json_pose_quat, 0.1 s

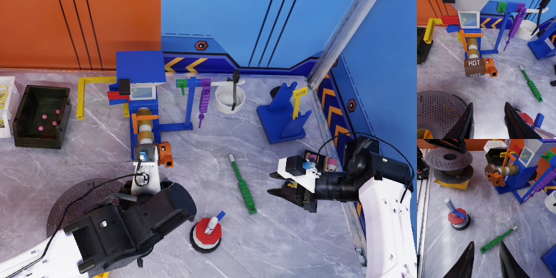R 251 -257 222, 31 75 -58, 95 -30 11, 35. L 259 8 230, 76 -14 -64, -9 -99 12, 45. Camera 6 2 847, 50 -16 -85, -9 -99 14
{"right": {"position": [0.251, -0.257, 0.222], "rotation": [0.230, -0.704, -0.543, -0.395], "gripper": 0.035}, "left": {"position": [0.259, 0.008, 0.230], "rotation": [0.072, 0.905, -0.016, 0.419], "gripper": 0.045}}

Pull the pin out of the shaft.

{"right": {"position": [0.214, -0.234, 0.223], "rotation": [0.275, -0.686, -0.581, -0.341], "gripper": 0.036}, "left": {"position": [0.240, -0.014, 0.243], "rotation": [0.036, 0.888, 0.004, 0.458], "gripper": 0.044}}
